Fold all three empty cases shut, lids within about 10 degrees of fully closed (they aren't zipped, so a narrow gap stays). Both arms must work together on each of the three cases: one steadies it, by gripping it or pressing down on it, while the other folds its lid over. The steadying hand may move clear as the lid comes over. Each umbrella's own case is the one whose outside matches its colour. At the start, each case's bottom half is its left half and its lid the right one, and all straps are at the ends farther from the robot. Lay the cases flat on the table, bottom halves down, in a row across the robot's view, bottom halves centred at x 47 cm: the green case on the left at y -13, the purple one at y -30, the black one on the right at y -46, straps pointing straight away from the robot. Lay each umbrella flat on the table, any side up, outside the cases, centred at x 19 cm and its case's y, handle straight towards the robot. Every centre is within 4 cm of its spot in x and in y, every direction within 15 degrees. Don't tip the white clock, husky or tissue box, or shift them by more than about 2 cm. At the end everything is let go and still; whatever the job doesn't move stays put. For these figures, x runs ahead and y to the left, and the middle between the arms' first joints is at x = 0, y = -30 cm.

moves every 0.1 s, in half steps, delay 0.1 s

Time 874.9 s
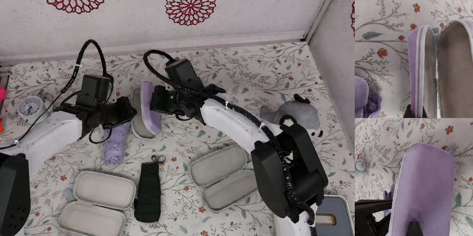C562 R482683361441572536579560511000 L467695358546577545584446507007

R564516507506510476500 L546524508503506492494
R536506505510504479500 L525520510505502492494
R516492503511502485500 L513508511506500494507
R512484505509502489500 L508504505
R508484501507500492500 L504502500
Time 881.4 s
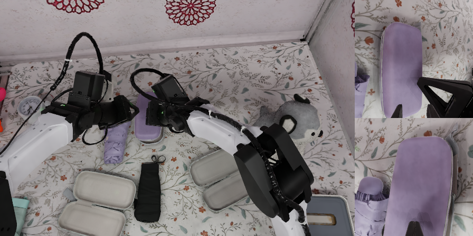C562 R480695358454579540588545512000 L467682352550575544582443503027

R551390464511512511500 L546502477501528508500
R557404462509512509500 L565504469501542510500
R561412463509514509500 L579498464501550510500
R563418461509514509500 L581494460503554510505
R563420461511514509500 L577494458503556510505
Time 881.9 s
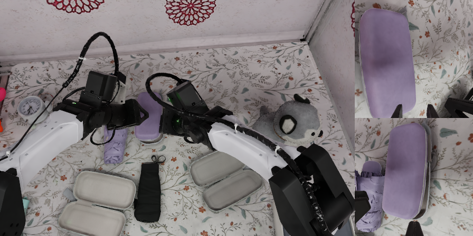C562 R492686346457580541589545505000 L475684349553577535584447490028

R561424461511514509500 L576496456503556510505
R561428461511514509500 L574498454501556510500
R561432461512516507500 L574500452501556508500
R563436459510516507500 L574498450502558506500
R563438459510516507500 L574498448502558506500
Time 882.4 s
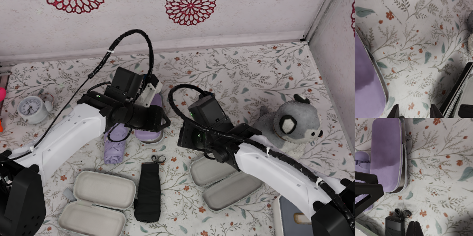C562 R505682334461581543589545497000 L490684344557580519579452462034

R565440457510516507500 L574498448502558504500
R566442455510516507500 L574498446502558504505
R566446455510516505500 L573498443500558504505
R561448459508516505500 L566498445498554502500
R553452464508514505500 L556498446498548502500
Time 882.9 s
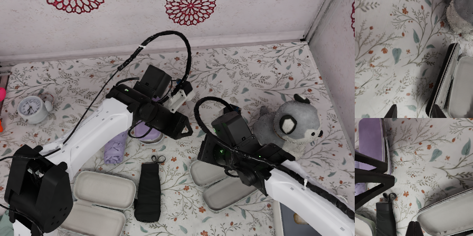C562 R518679324465581546588545488000 L506685338559581503564456437039

R546456469508512505500 L542498449496540502500
R532462480508508505500 L523498460496530502500
R525464486508508505500 L521496465496526500500
R523464490510508505500 L521496467496522500500
R523462488510508505500 L522494472496522498500
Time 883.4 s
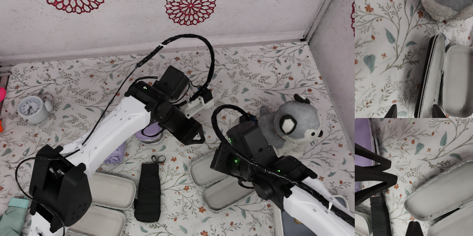C562 R525677318468583546588544482000 L513685334557582492551457425039

R521460490512508505500 L522494470496520498500
R519460493512506505500 L520494469494520498500
R519462493512506505500 L518494469494518498500
R519464493512506505500 L518494471496518498500
R516462495512506505500 L518494471496516498500
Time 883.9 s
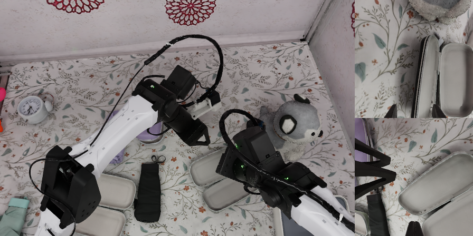C562 R529677315469583547587544479000 L517686333557581488545457421039

R512464499512504505500 L514494475496514498500
R508464503512504505500 L510492477494510498500
R506464504512502505500 L506494480494508500500
R504464506512502505500 L503492482494508498500
R504464506514502505500 L505492482496508498500
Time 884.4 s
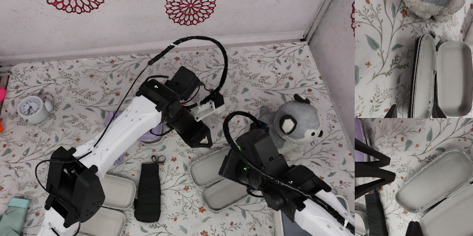C562 R530676313470583547587544478000 L518686331556581486542457420039

R503462508514502505500 L504494480496506498500
R501466508512502505500 L503494484496506498500
R499478508508500503500 L503494488
R498486506 L503496492
R498488506 L502496498
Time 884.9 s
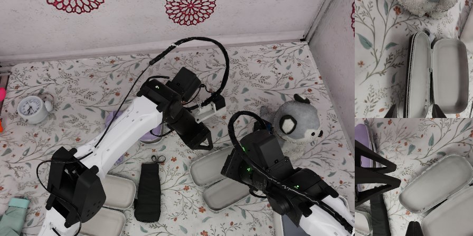C562 R531673313470581550586546479000 L518685329556581483539455419039

R498488506
R498488506
R498492504
hold
hold
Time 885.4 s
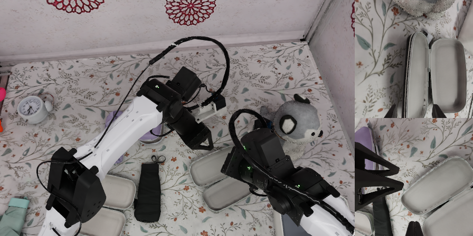C562 R531672314469580551586547479000 L519685329557580482538455419039

hold
hold
L504526500
L508550499
L512570497
L516576495
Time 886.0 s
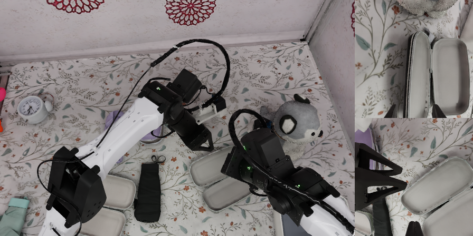C562 R531672314469580551586546480000 L519688328556581482538455419039

L524562502
L526552504504498498500
L526544504
L522542502
L514532503
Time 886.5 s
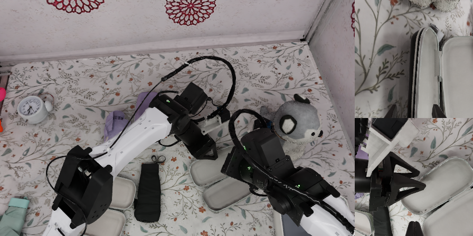C562 R531672314469580551586546480000 L524698327557580481536455418039

L504524504
L498518506
L495514508
L494514506500496504500
L494514506500496504482
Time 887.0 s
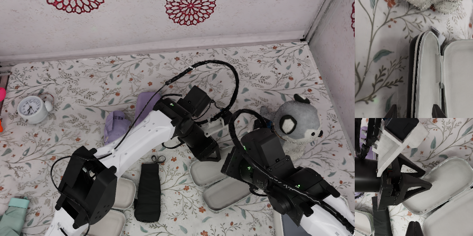C562 R531672314469580551586546480000 L525700327557580481535455418039

L494514504500496504482
L494512504500496504490
L496506502
hold
hold
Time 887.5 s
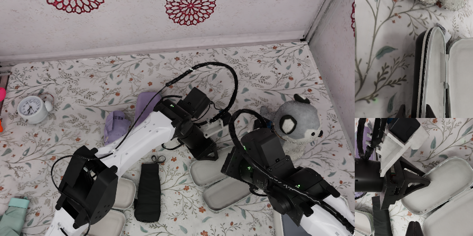C562 R531672314469580551586546480000 L525702327556581482538455419021

L500498502500500500479
L500498500500500500479
L500498500500500498491
L498502504502500502492
L498502504502500502492
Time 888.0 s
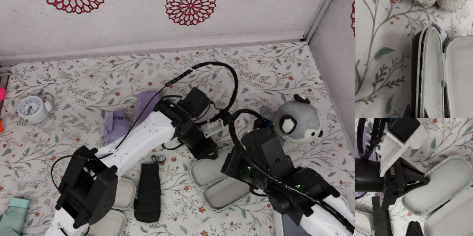C562 R531672314469580551586546480000 L525702326557580481537454419009

L498498502
L498492502
L488470501502494502492
L480446500500490502492
L452448498500474502492
L430448495500460502492
L416452500500450498492
L421454516502444494492
L430456527507442488492
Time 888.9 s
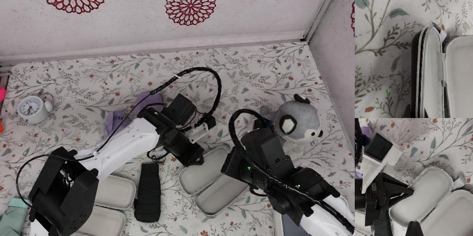C562 R531672314469580551586546480000 L513700322554583488554455429009

L434456527507442487492
L434458525507442485492
L436458527507442485492
R496528500501502510500 L436456525507442483492
R492556499504502520500 L436456525508442481492
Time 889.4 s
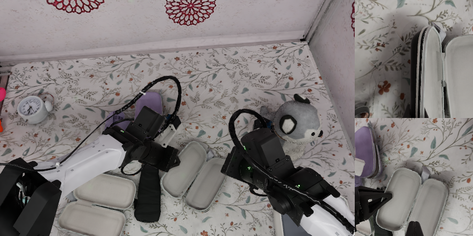C562 R531672314469580552586547480000 L496700321555583507575454453009

R492578497504502524500 L442456524508446479492
R486568501506502525500 L452454526510452479492
R479542512510500525500 L466452527510460479492
R479514516512500521500 L484452527512474481492
R483512515509500519500 L500452524511486483492
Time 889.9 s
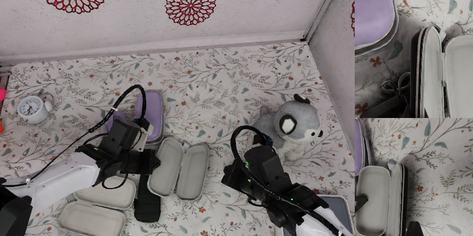C562 R531686313461576553580556479000 L483701320554581523584451478009

R485516511507500515500 L508454523513494487492
R490526505503500512500 L509456517511496489492
R492528501501500510500 L509458515511498489492
R494524502501500510500 L509458513511500489492
R494522502501500510500 L509464511509500491492
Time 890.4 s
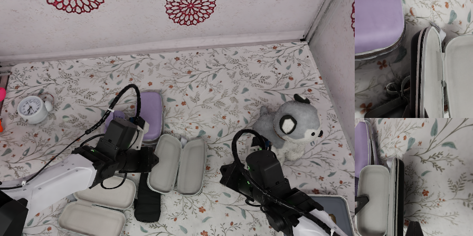C562 R529689314456570556576563481000 L483699322554580527584449482009

R494522500501500508500 L506476506507500492492
R494524500501500508500 L504492500
R496516500
R496512500
R498506500
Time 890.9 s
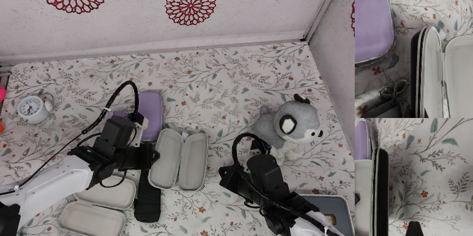C562 R528692314453568557573566482000 L484695323557576530582447480009

R498508498
R500512496
R500514494
R500512494
R500508496
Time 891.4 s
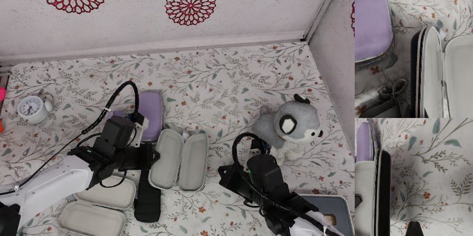C562 R528692314452567557572567482000 L484695323557576530582446480009

hold
hold
hold
hold
R479514510500494506500
R458528523501490512500
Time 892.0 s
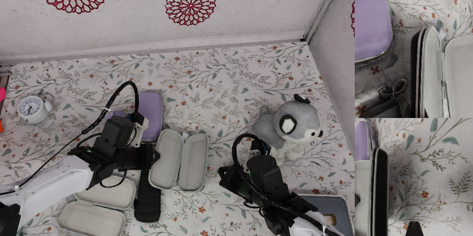C562 R528693314452567557572567482000 L484695323557576530582446480009

R442514528503490512500
R432484527509492513500
R431436531515496509500
R441416538514500503500
R449418536508504495500
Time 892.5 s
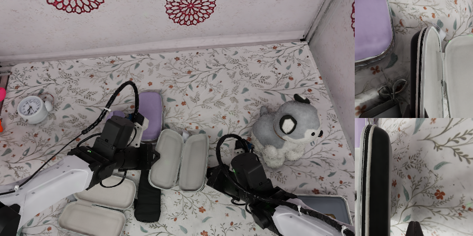C562 R518696316445566551570569485000 L484695323557576530582446480009

R458432523501506486500
R457450515497506482500
R457462513496508478500
R455480515494508475500
R455492515494510475500
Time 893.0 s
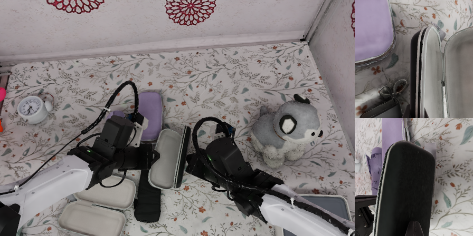C562 R505683320447567552574567488000 L484695323557576530582446480009

R491486533496506476500 L513490519500498500492
R528474550498504476500 L527480540500496498492
R542472547500502480500 L527480542
R548472548498496478500 L532486551498492498492
R547478544496488476500 L528498548494490500492
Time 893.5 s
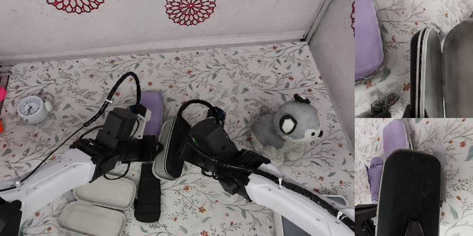C562 R503679328456573553579559485000 L487690329559574533581445479009

R537484535496488480500 L521506538494492502492
R539486541496486480500 L527504544494490502492
R537492545494484477500 L530504550496488502492
R540492559496482476500 L541506565496486500492
R545490568498484476500 L543510569496486500492
